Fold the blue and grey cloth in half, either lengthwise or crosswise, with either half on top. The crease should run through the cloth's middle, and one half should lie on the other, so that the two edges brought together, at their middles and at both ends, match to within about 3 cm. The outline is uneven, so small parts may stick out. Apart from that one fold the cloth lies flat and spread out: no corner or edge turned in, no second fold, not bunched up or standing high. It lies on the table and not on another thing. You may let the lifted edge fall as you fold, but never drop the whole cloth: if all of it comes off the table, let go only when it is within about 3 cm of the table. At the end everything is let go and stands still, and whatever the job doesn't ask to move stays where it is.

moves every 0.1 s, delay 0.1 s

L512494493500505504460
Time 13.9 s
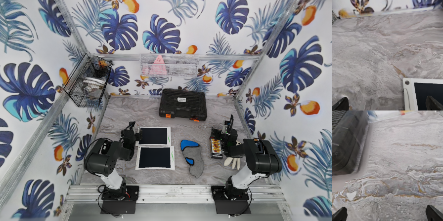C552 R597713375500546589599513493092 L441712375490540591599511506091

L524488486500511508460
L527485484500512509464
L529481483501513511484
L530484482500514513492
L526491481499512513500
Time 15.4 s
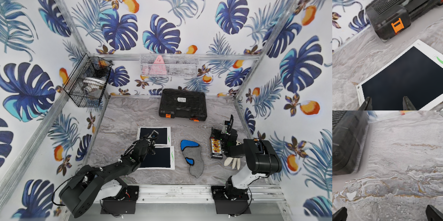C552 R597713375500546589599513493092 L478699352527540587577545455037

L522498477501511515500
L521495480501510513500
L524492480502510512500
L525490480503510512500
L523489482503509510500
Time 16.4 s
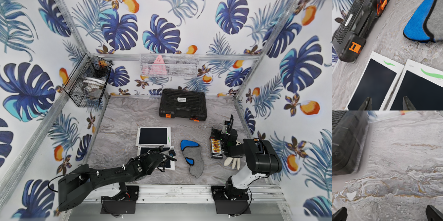C552 R597713375500546589599513493092 L499699332544549575542563435037

L523497480502510512500
L524496479502511512500
L525497477503511512500
L522496479503510511500
L523498478503511512500
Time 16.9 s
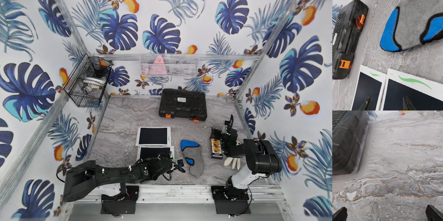C552 R597713375500546589599513493092 L510700322549555567520568429037

L523498477503511513500
L522497479502510511500
L523498476502511511500
L522500474502512512500
L521501476502511512500
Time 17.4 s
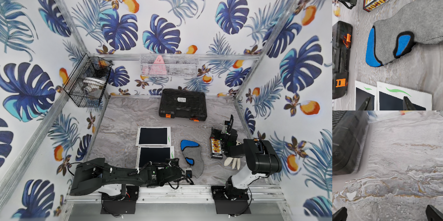C552 R597713375500546589599513493092 L521701310553562558496570429037

L521502474502512512500
L519503475502512512500
L519503474502512511500
L512502482501509508500
L510501485501507507500
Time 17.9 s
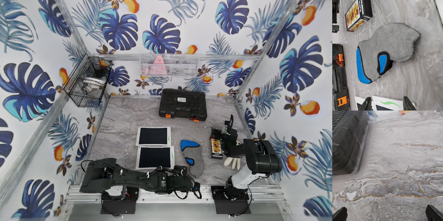C552 R597713375500546589599513493092 L528703301553567552478570432037

L509500486500507506500
L512500485500507506500
L510500486500506506500
L508500488500505505500
L507500489500505505500
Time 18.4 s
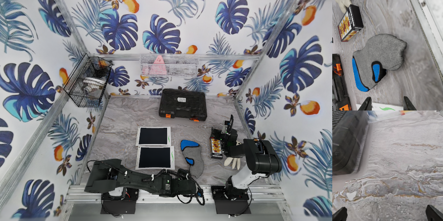C552 R597713375500546589599513493092 L532704296552571548468568434037

L507499490500505504500
L507499490500504504500
L507499490500504504500
L506499492500503503500
L504499495500502502500
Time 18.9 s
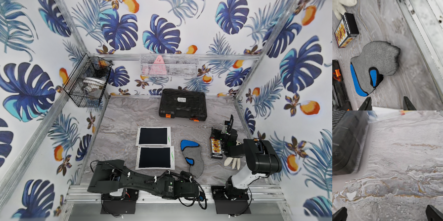C552 R597713375500546589599513493092 L534704293552572545462567436037

L502498497
L502498497
L502498497
L502498498
L502498498
L502498499
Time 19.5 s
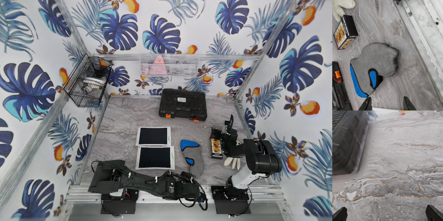C552 R597713375500546589599513493092 L534704292552573545461567436037

hold
hold
hold
hold
hold
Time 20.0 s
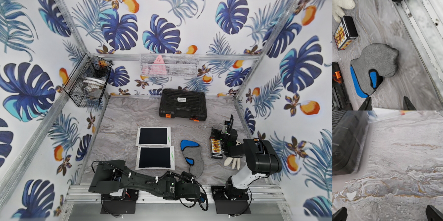C552 R597713375500546589599513493092 L534704292551573545460566437037

hold
L507509504
L513518509
L519526514
L521524516
L518513514501500496500
L518507511501500495500
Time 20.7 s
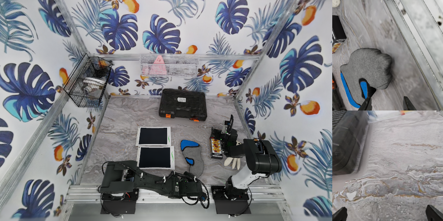C552 R597713375500546589599513493092 L538715295548576544457564437037

L517504509500500494500
L515506510500500495500
L512507511500499497500
L510505509500499497500
L508502507500499497500
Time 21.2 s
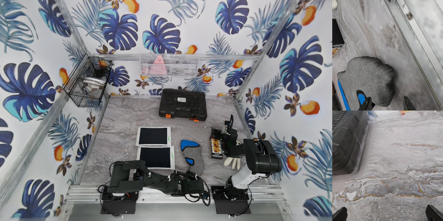C552 R597713375500546589599513493092 L542719297550575544457566438037

L507502507500499497500
L507503508
L507505509
L507505509
L506502507500499497495
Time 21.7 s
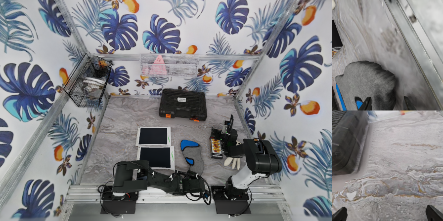C552 R597713375500546589599513493092 L544720298550574544458566438037

L505499506500499497495
L503498505500499497492
L502498505500499498492
L502499505500499498492
L501499505500499498492
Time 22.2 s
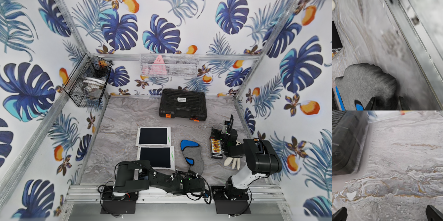C552 R597713375500546589599513493092 L545721298551574544458566438025

L501499505500499499492
L500500503500499499492
L499501501500500500493
L499501500500500500494
L499501500500500501495
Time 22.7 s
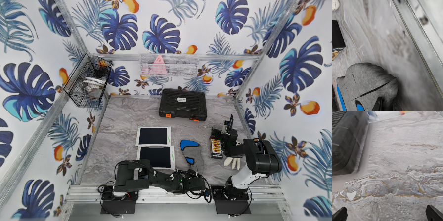C552 R597713375500546589599513493092 L546720299552573544460567437011

L498502500500500501495
L498502500500500501495
L498502500500500501495
L498502500500500501506
L498502500
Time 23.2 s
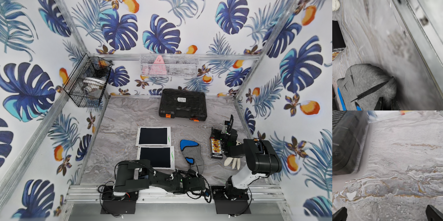C552 R597713375500546589599513493092 L546720299552573544460567437009

L498502500
L498502500
L498502500
L498502500
L498502500
L498502500
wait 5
L500489501492498499500
L500479501484496498500
L501467502477495496500
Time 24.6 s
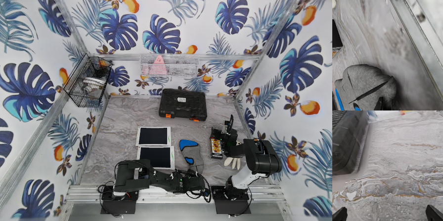C552 R597713375500546589599513493092 L544721300550576541459563434009

L503455501473494493500
L505447500472494491500
L506445500472494490500
L503447502471495491500
L501448503471496491500
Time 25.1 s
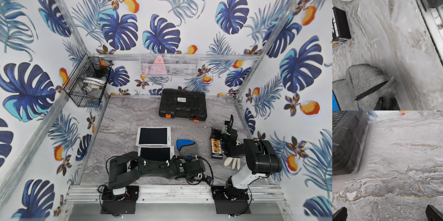C552 R597713375500546589599513493092 L544708305551583522470541414009

L500448508470496490500
L500447511471496489500
L500448515471497488500
L500450518471498488500
L500457522471499488500
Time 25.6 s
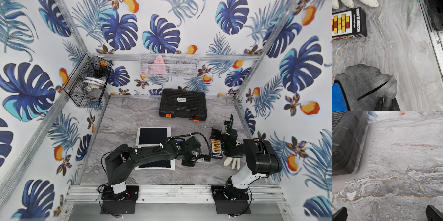C552 R597713375500546589599513493092 L543694317557582500483512402009

L501467524472499488500
L501481511477501492500
L501489511477501492500
L502488516477501490500
L505486515482501489500
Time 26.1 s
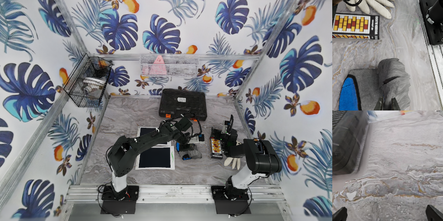C552 R597713375500546589599513493092 L541690329564574481488485402009

L502490522481500488500
L502494521480500487500
L506493516483501488500
L504500518481500488500
L504503519480499487500
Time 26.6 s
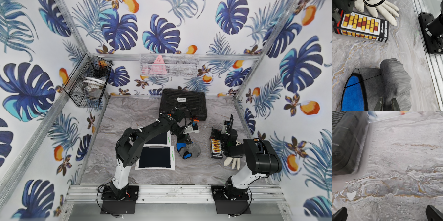C552 R597713375500546589599513493092 L539694340571564471492467406009

L506499514483500488500
L505504514484499487500
L507501512485500486500
L508500512486500485500
L508497508489500488500
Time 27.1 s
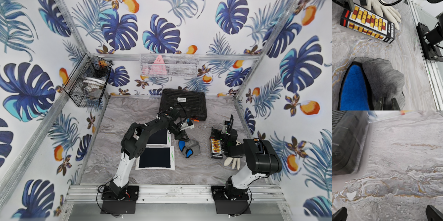C552 R597713375500546589599513493092 L538704348578550462493446416009

L507495506491500488500
L507495503492500490500
L507499502492500490500
L504502501492500492500
L503503500492500493500
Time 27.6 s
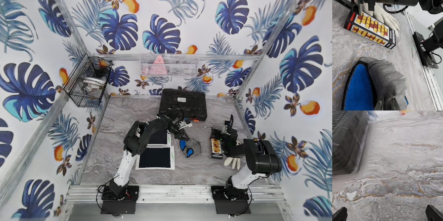C552 R597713375500546589599513493092 L539706351583540460491440421009

L503503499492501494500
L503503498492501494500
L502504498492501494500
L501502498493501495500
L501499497495501495500
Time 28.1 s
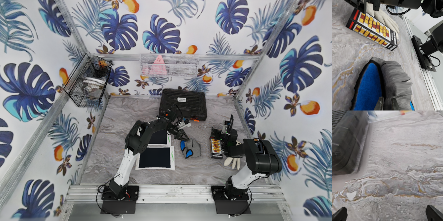C552 R597713375500546589599513493092 L539709352584535459490435424009

L502496497496501496500
L502495496497502496500
L502494496497502497500
L502494496497502497500
L502495497498502497500
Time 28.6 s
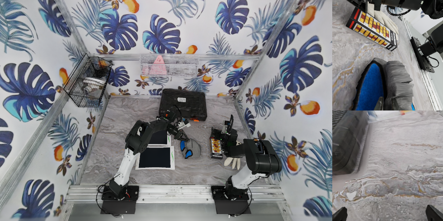C552 R597713375500546589599513493092 L539709351585533458489434426009

L501496498
L501497499
L501497500
L502497501
L501498501
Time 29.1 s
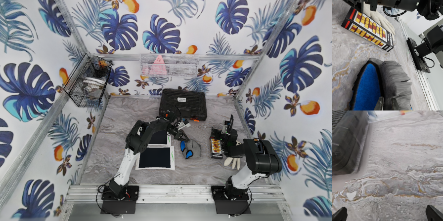C552 R597713375500546589599513493092 L539709351585530456487432428009

hold
hold
hold
hold
hold
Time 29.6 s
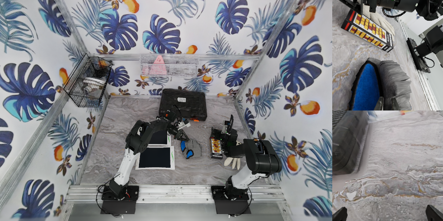C552 R597713375500546589599513493092 L540708351585530456486433427009

L500500501500499500522
L501500501500499500522
L500500500500499500514
hold
hold
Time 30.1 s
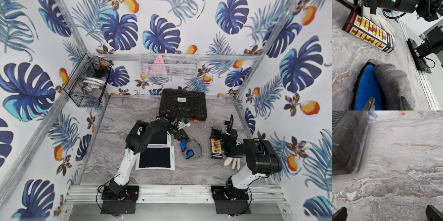C552 R597713375500546589599513493092 L540708351585529457486434426030

L499501498
L492497508503497502520
L485492519508495502520
L475480525515491503510
L466468528520487504500
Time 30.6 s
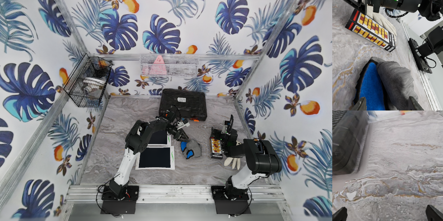C552 R597713375500546589599513493092 L537709354586532461490434425050

L460452521525486505500
L459443516528486505500
L472458511522490504500
L485479508515494503500
L495499507508497503500
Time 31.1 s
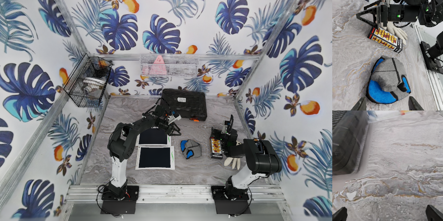C552 R597713375500546589599513493092 L523691359590540482504454411050

L497509504504498504500
L498505504503499503500
L499503504504499502500
L499502503503499502500
L500501502
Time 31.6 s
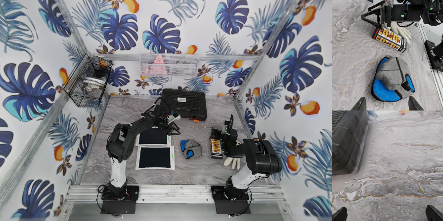C552 R597713375500546589599513493092 L523693360589543485506456411050

hold
hold
hold
hold
hold
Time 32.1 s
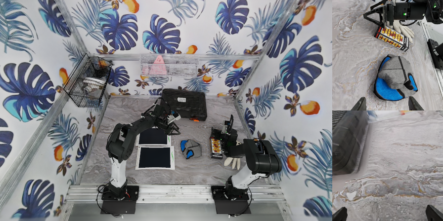C552 R597713375500546589599513493092 L523694360588544486507457410050

hold
hold
hold
hold
hold
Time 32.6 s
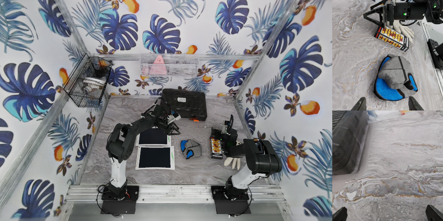C552 R597713375500546589599513493092 L523694360588544486507457410050

hold
hold
hold
hold
hold
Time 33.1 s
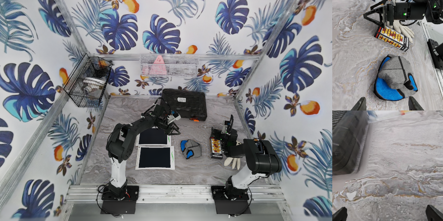C552 R597713375500546589599513493092 L523694360588544486507457410050

done
